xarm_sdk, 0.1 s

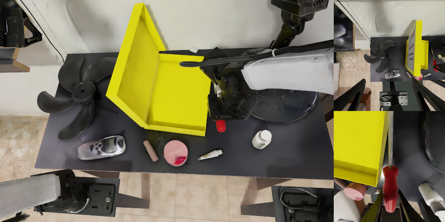R 245 -75 88, -2 12 -99, 10 -99 -12, 28. L 273 346 423, 50 -2 -86, -2 -100 1, 92. Camera -13 -2 715, 40 13 -91, 6 -99 -12
right.set_servo_cartesian([245.3, -74.6, 88.1, -173.2, 0.7, 5.8])
right.set_gripper_position(258)
left.set_servo_cartesian([272.7, 346.1, 422.6, 179.4, -30.2, -0.8])
left.set_gripper_position(850)

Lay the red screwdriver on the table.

right.set_servo_cartesian([237.7, -93.9, 71.0, -172.1, 0.4, 8.3])
right.set_gripper_position(223)
left.set_servo_cartesian([272.8, 346.1, 422.8, 179.5, -30.2, -0.8])
